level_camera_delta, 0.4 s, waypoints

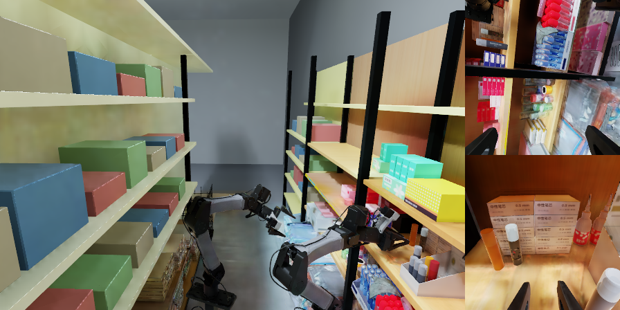R 620 494 829, 99 10 -9, -9 -1 -100, 30. L 253 559 1047, 86 43 -28, -48 87 -14, 92. Camera 574, 0 21 98, 100 0 0

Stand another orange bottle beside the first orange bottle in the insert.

R538486551499462496499 L500500500500500500499
